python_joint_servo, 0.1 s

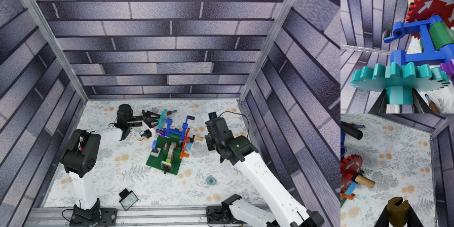R joints 27 61 66 -59 25 7, 269 -250 263, 67 -15 -73, 9 -96 27, 26. L joints -18 113 66 36 60 89, 419 15 198, 19 -98 -11, -20 7 -98, 36. Camera -115 -36 903, 63 -1 -78, -2 -100 0
right.servo_j([0.473, 1.066, 1.155, -1.028, 0.445, 0.129])
right.gripper.move(0.026)
left.servo_j([-0.313, 1.975, 1.148, 0.633, 1.041, 1.556])
left.gripper.move(0.036)

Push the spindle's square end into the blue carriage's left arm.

right.gripper.move(0.000)
left.servo_j([-0.333, 1.979, 1.147, 0.647, 1.021, 1.547])
left.gripper.move(0.000)
